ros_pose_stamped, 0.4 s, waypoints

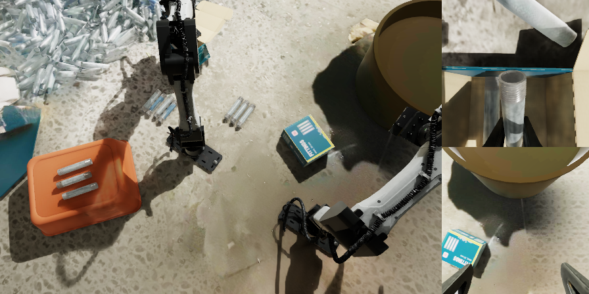R 279 -277 309, 50 -2 -87, 0 -100 2, 94. L 282 476 57, 4 13 -99, 99 -17 2, 20. Camera -217 -36 983, 27 19 -95, 58 -82 0
right_pose: {position: {x: 0.2787, y: -0.2771, z: 0.3088}, orientation: {x: 0.966, y: 0.005, z: 0.258, w: 0.009}}
right_gripper: {position: 0.0940}
left_pose: {position: {x: 0.2816, y: 0.4758, z: 0.0571}, orientation: {x: -0.763, y: -0.643, z: -0.055, w: 0.036}}
left_gripper: {position: 0.0202}

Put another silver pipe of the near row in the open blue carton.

right_pose: {position: {x: 0.2785, y: -0.2770, z: 0.3088}, orientation: {x: 0.966, y: 0.005, z: 0.258, w: 0.009}}
left_pose: {position: {x: 0.2702, y: 0.4433, z: 0.0631}, orientation: {x: -0.765, y: -0.643, z: 0.004, w: 0.011}}
left_gripper: {position: 0.0077}
